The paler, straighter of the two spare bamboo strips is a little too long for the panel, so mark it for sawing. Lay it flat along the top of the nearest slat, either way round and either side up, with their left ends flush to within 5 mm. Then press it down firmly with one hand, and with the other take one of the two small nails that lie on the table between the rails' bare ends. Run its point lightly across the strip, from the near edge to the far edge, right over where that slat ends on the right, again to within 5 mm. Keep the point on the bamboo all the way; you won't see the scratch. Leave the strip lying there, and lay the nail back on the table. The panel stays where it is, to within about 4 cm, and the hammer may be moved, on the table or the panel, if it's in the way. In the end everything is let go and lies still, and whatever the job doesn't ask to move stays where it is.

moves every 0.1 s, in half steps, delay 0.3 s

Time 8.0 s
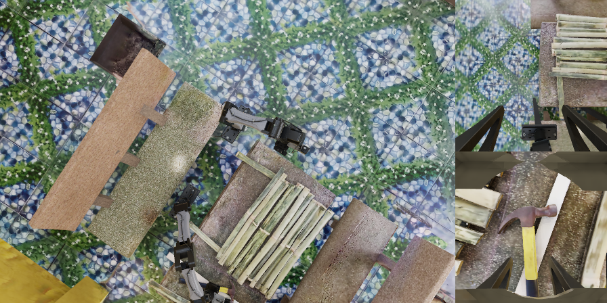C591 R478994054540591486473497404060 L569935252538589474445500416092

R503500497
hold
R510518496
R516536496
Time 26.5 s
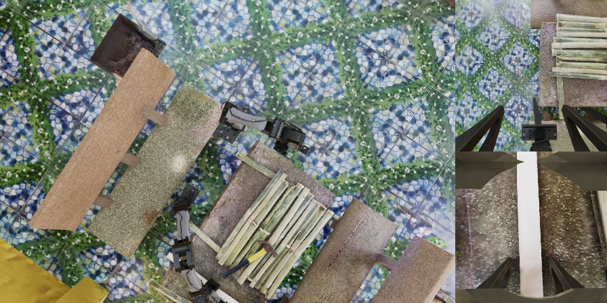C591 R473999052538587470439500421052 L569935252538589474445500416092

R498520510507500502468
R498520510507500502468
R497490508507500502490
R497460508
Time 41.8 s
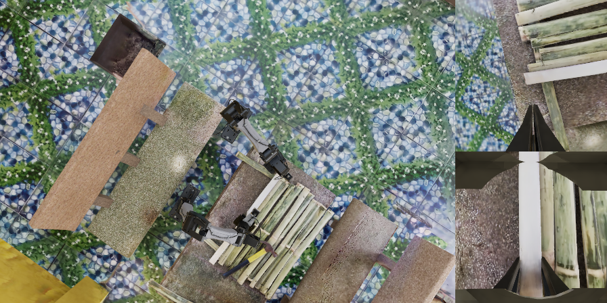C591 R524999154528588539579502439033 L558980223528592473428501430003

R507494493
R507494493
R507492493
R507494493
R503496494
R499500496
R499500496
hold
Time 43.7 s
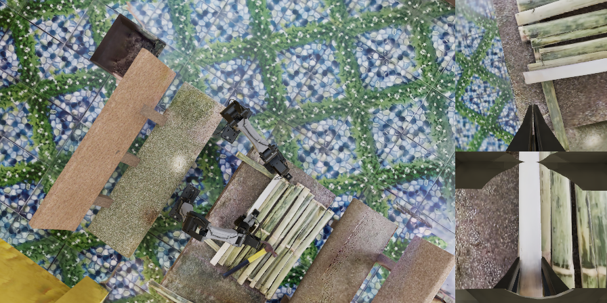C591 R525999153528588538580501440033 L558980223528592473428501430003

R494518503503500509525
R500500500500500500500
R500500500
hold
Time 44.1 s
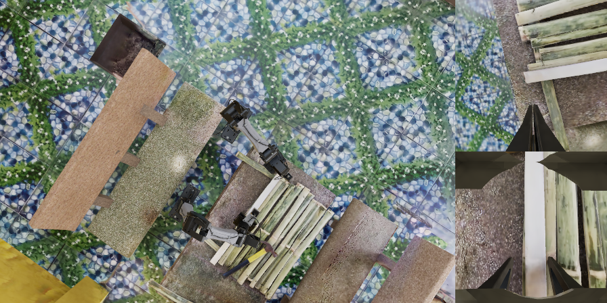C591 R523999155526587541580505440059 L558980223528592473428501430003

hold
R501470499
R503440497
R494416497500512500500
R480406500500524503500
R459438504503540509496
R450470503505552511500
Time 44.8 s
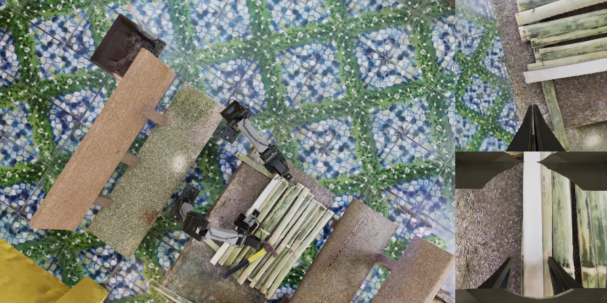C591 R525996154528587540580502440059 L558980223528592473428501430003

R445504501505558514494
R446524496503562514500
R459524489498564510495
R469520485497566506500
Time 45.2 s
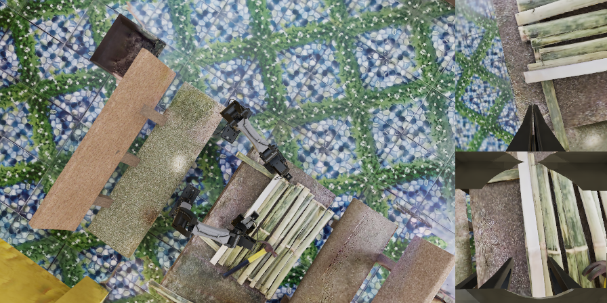C591 R520983155536586536570500429056 L558980223528592473428501430003

R473516484494566503495
R475516483494566503500
R473516484494566503495
R475516485496566501500
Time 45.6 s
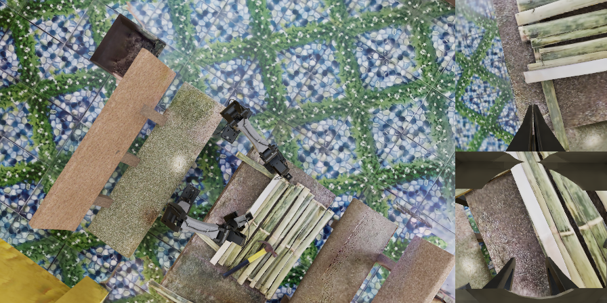C591 R510985155540588526547505412050 L558980223528592473428501430003

R473516484494566500495
R473516481494566500500
R472516480493568501495
R472516480493568501500
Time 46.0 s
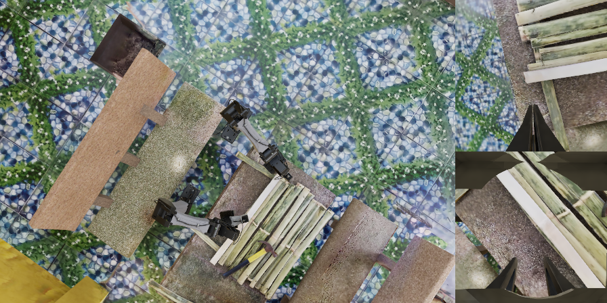C591 R503986156544589513521504402044 L558980223528592473428501430003

R471516478492570500495
R469514477493570498500
R468514475493568498495
R471514475492562500500
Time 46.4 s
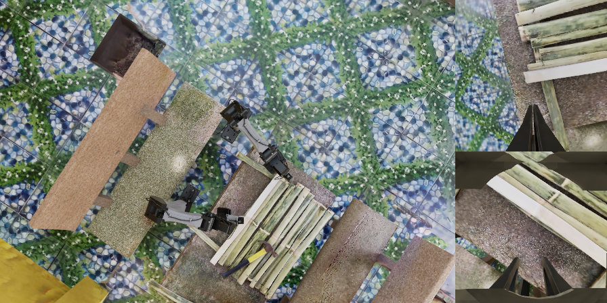C591 R496986157545589500494503400038 L558980223528592473428501430003

R471516475493556501500
R475516477493542504500
R473518478493538504500
R472518483491536506500
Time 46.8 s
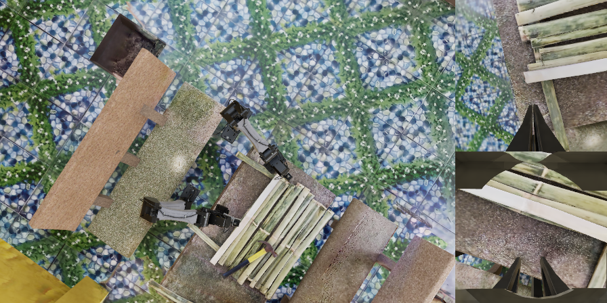C591 R492986157545588488469503405033 L558980223528592473428501430003

R469518485493536507500
R466518482493538507500
R471516481491532506500
R476514481491524506500
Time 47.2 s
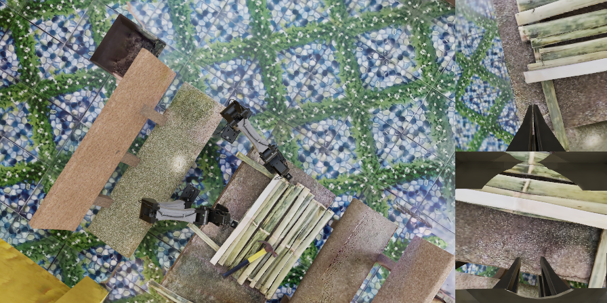C591 R489987157543589482456503410033 L558980223528592473428501430003

R480514483490518504500
R483514483491514506500
R486514486490512504500
R488514484490510504500
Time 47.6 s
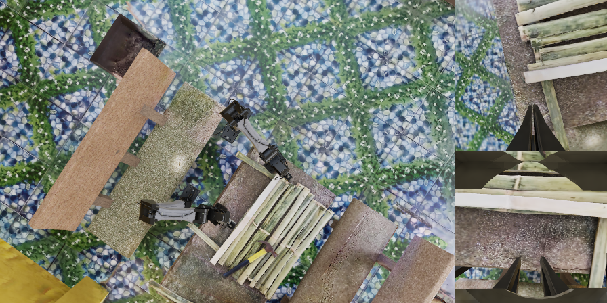C591 R487987157540589478447503415033 L558980223528592473428501430003

R488514484490508504500
R488514484491508506500
R489512486490508504500
R489512486490508504500
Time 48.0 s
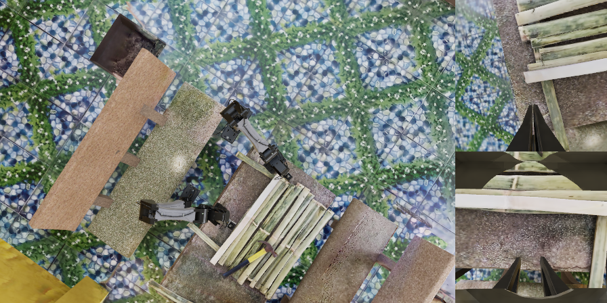C591 R487987157539589477445503416033 L558980223528592473428501430003

R489512486490508504500
R489512486490508504500
R489512486490508504500
R489512486491508506500
R489512486491508506500
R489512486490508504500
R489512486490508504500
R489512486490508504500
R489512486490508504500
R489512486490508504500
R493510487493506504500
R496504490496506501500
R499502493
R500502494
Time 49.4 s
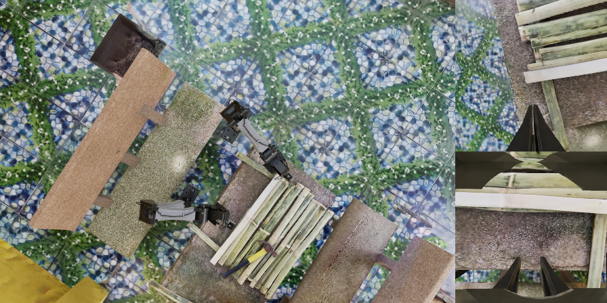C591 R485988156538589475444500417033 L558980223528592473428501430003

R500502494
R501502496
R501508496497504500500 L485502473497508500500
R503512494497506497500 L470504446496514499500
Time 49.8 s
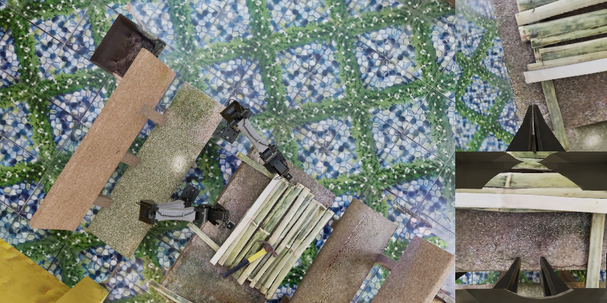C591 R485988156537589473443499418033 L558980223528592473428501430003

R504514493497506497500 L468504439496514499500
R510512493497508494500 L471506430496514499500
R517506492496508490500 L476504426494512497500
R520508492497510489500 L475498413492514494500
R520510492497510489500 L475490405487514493500
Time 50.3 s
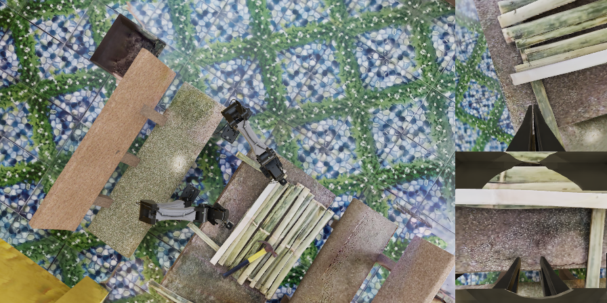C591 R483991156535590472441498419033 L552981217525592470422500437003

R523510492496510487500 L479486401486514491500
R523510492496510487500 L479486401486514491500
R521506493496506490500 L493484426487506493500
R521506490497508491495 L490486426487508493500
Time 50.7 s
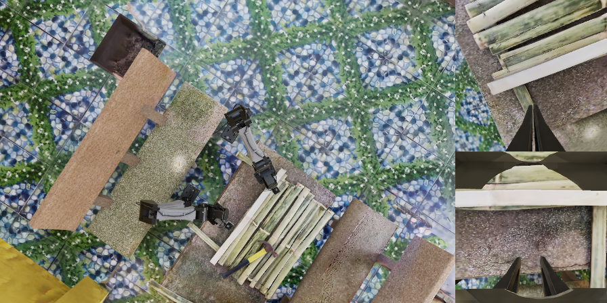C591 R483993155536589470438498422033 L545984206520592467416499446003

R521508490496508490495 L487486421487508493500
R520512492496510490500 L476488403487514493500
R516510493497506491500 L486488425489510494500
R520508492497508491500 L487488426489510494500
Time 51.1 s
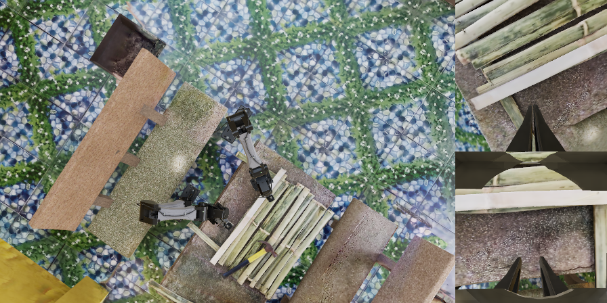C591 R484994155537587468435499424030 L540985196518591463412499453003

R520510492496508490500 L484488421489510494500
R519514490496510490500 L475490402489516494500
R517510492497506491500 L480492422489512494500
R520508492497506491500 L480492425489512494500
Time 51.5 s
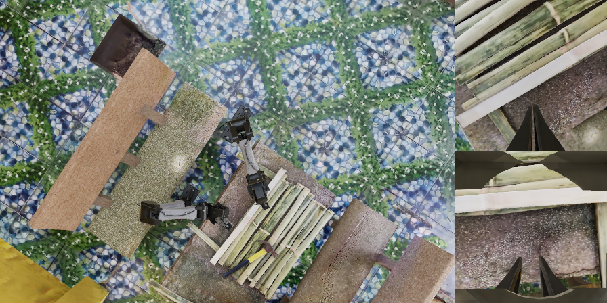C591 R485996154537587466433500426029 L535986187516590460408499460003

R520508492496506490500 L479490420489514494500
R517514492497508491500 L469492402489518494500
R516510493497506491500 L477492422489514494500
R517506495497504491500 L477494425490516496500
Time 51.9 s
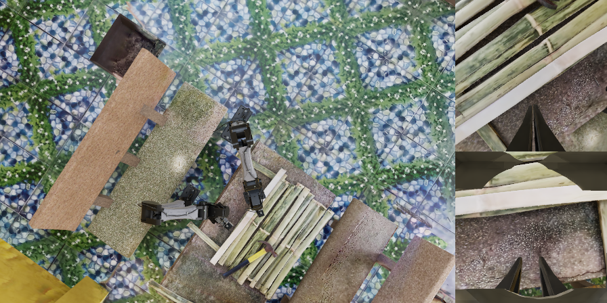C591 R485998154538586465431500427029 L530986177514589457406498467003

R518506496497502491500 L476494420490518496500
R516510496497502494500 L466494402489522494500
R516508496497502494500 L470498426490518496500
R514508495497502494500 L470504432492518497500
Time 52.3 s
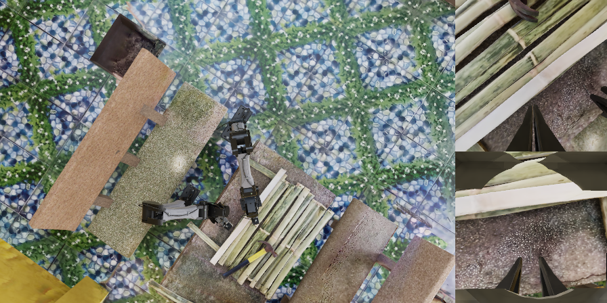C591 R485999154538585464430501429029 L525987167511588453403499474003

R514506495497502494500 L476508435492516497500
R513508496 L474508425490516498500
R513508496 L471510433492516497500
R513506496 L480514450493514498500
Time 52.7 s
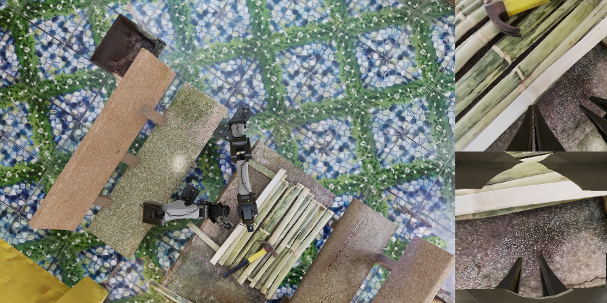C591 R486999154538585463429501429029 L520988157509587451402500482003

R513506496 L489516463492510500500
R513504496 L496518470492506500500
R513506496 L498520475493506501500
R511504497 L497528480496504501500
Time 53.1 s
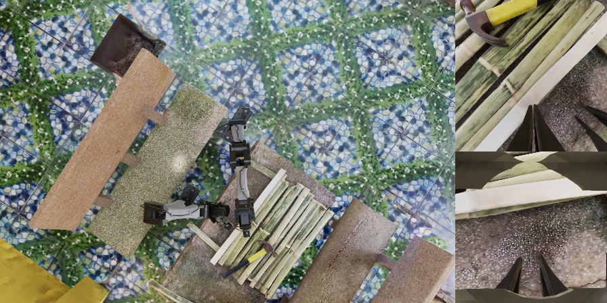C591 R486999154538585463429501429029 L517991151507586450401501488003

R511504497 L497536483
R511504497 L497540486
R511504495 L497540489
R510504496 L497534491
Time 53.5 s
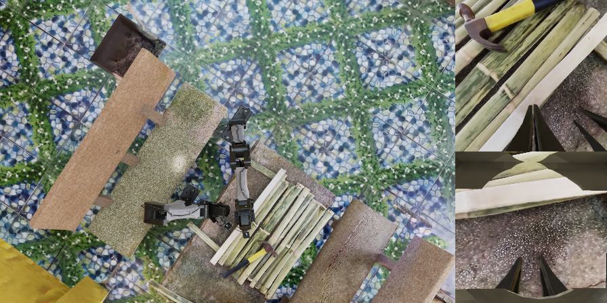C591 R486999154538585463429501429029 L517991149507585447401500489003

R510502496 L497526491
R510502496 L497522491
R510500496 L497520491
R511500495 L497520491
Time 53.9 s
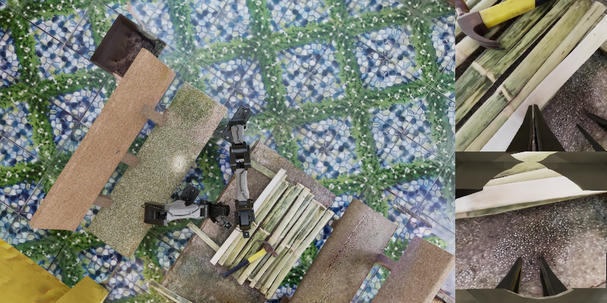C591 R486999154538585463429501429029 L517994148507585447401500489003

R510500496 L497522491
R510500496 L497522491
R510500496 L497522491
R510500496 L497522491
R510500496 L497520491
R510500496 L497518494
R506500497 L499508496
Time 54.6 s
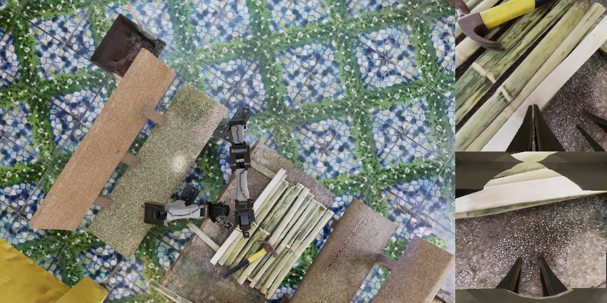C591 R486999154538585463429501429029 L517994148506584447401500489003

R504500499 L499500496
hold
hold
hold
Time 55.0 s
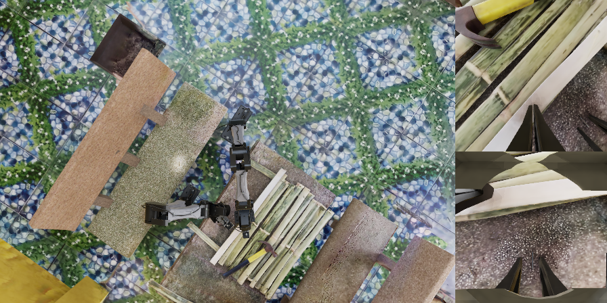C591 R487999153539584462429502430029 L516996148506585447401500489003

hold
hold
hold
hold
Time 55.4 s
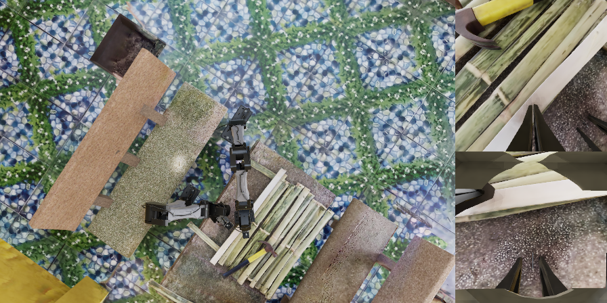C591 R487999153540584462429502430029 L516996147506585447401500490003

R496504501500500503500 L499500501
R491508503501498507500 L496498504
R487512504501498510500 L494496506
R487512504501498510500 L494496506
R487514504501498510500 L494494503
R487514504501498510500 L496492501
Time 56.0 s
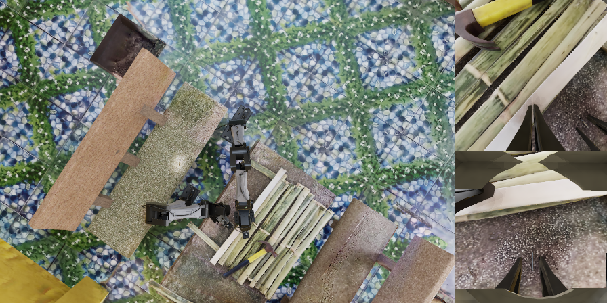C591 R487999153539584462429501430029 L516996147505584447400500490003

R486514503501498510500 L497492503
R486514503501498510500 L499492501
R486514503500498511500 L499492501
R483518503501498513500 L499490501
